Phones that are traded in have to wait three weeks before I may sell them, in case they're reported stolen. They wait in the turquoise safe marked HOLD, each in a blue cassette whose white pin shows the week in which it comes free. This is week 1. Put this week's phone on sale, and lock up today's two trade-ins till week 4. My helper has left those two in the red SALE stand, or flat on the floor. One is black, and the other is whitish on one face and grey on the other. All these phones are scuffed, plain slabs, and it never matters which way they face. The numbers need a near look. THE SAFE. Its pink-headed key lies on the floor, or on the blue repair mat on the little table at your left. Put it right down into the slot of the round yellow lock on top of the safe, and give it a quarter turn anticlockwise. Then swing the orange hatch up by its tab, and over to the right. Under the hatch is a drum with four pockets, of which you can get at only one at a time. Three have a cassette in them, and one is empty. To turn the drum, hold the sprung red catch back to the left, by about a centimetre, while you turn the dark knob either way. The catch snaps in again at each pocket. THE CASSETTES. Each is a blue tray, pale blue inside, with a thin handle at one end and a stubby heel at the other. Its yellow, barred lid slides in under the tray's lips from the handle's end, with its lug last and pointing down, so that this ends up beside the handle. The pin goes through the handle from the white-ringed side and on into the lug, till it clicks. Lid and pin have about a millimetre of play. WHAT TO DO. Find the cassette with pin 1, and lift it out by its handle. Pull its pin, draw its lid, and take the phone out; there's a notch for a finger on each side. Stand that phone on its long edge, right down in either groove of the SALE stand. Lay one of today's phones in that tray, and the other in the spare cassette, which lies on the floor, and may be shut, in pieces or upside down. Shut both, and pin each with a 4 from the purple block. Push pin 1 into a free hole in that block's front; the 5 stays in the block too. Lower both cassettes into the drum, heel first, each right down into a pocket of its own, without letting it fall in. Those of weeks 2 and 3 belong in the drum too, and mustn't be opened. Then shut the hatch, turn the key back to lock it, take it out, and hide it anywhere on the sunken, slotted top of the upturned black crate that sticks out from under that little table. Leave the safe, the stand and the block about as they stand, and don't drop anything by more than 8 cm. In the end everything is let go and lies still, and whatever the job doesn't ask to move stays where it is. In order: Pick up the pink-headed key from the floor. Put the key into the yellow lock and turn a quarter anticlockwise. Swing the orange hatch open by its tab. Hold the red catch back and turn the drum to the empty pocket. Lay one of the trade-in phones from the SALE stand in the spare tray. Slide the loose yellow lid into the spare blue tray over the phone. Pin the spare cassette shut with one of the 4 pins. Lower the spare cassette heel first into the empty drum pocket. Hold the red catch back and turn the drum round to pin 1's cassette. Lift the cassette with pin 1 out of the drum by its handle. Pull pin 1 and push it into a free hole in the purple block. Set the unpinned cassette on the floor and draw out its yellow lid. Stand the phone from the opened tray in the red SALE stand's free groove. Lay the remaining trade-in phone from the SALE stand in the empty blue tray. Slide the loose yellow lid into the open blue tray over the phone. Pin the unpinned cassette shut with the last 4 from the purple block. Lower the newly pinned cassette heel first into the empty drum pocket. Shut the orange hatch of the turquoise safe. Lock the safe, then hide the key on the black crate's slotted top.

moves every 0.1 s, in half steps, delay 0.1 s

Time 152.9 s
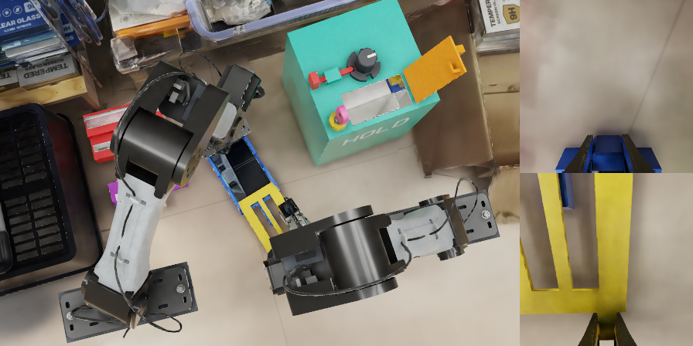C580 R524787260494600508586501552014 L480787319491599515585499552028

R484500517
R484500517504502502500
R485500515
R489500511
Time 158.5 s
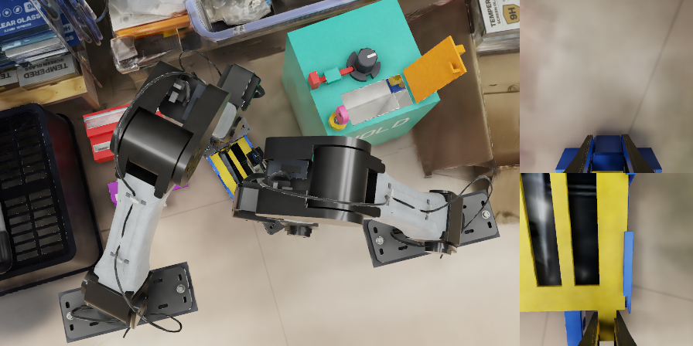C580 R508788285487597519585501552014 L480787319491598516586499552028

R501500498498498499507
R503502497
R503502497
R505502498
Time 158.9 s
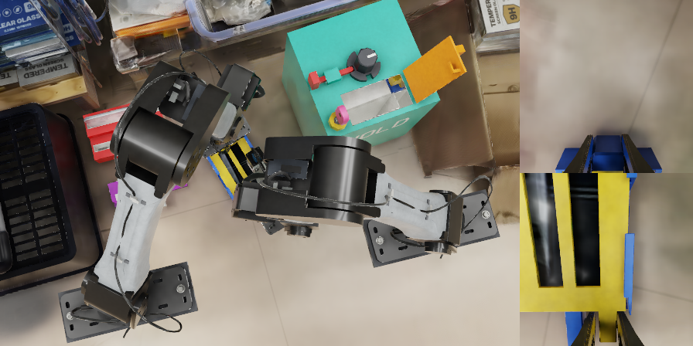C580 R508788285486597519585502552022 L480787319492598515586499551028

R503502497
R503502497
R503502497
R503502497
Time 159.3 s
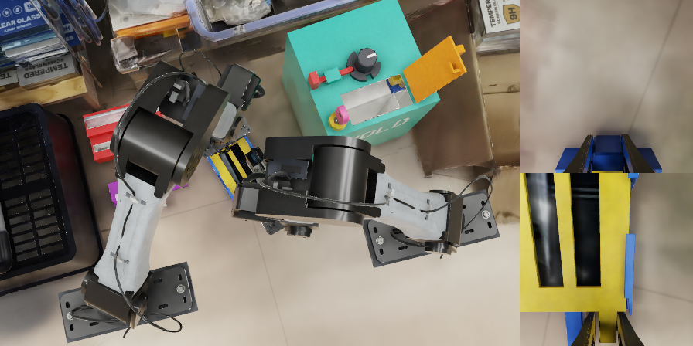C580 R508788285487597519585501553022 L480787319492598515586499551028

R503502497
R503502497
R503500497
hold
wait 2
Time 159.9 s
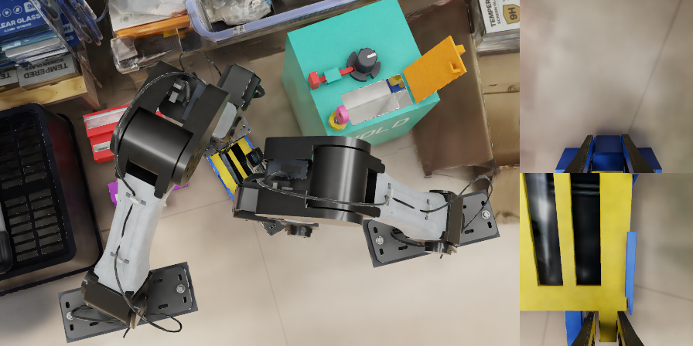C580 R508788285487597518585502553022 L480787319492598515586499551028

hold
R501490498
R502482496
R498472495
R491460496
R490442494505500509500 L500492500
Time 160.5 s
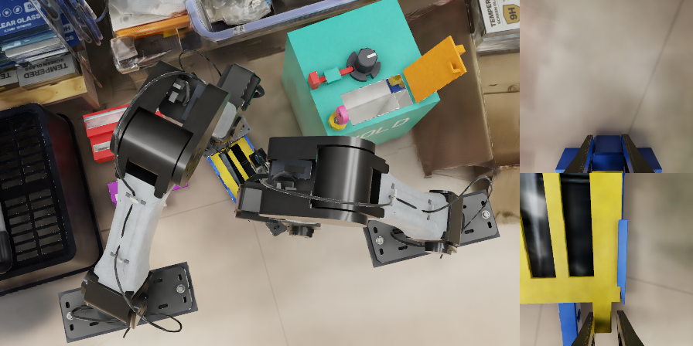C580 R511786284489598517585500553022 L480787319492599515585499552028

R490428494510498513500 L498484499
R489414495516498518500 L498474499
R487406499521496522500 L498466499
R488402502525496523500 L497456503502500501490
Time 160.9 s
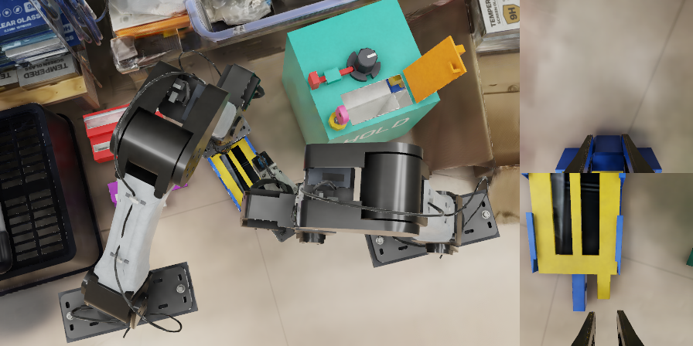C580 R512776281486597519582501557022 L481787318493599513585499552028

R486426507522500520500 L495454511506500502490
R489408506525498523500 L484430502503496499490
R497382501530496526500 L472410488495490496490
R494352498535492536500 L459392468486484492490
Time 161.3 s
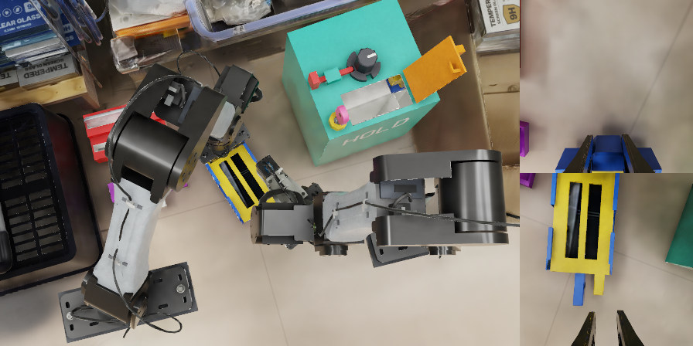C580 R514763279479594527579500562022 L480784312494600504585503553028

R483344499539492542500 L456388464483480489490
R490346502539494540504 L463386465480480485490
R490344502539496542500 L469388470482482482490
R476328501538496548507 L486386488486482477490
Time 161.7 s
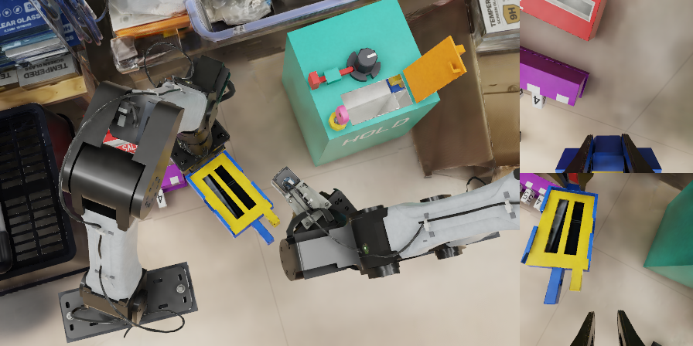C580 R518742277465585539571497571023 L473768301500599484577510562028

R468318498536496554505 L498382504490482472490
R474316496534496553506 L517372531497482466490
R481314494532496552500 L530364552503482462490
R480322496530496552506 L538360559506482459490
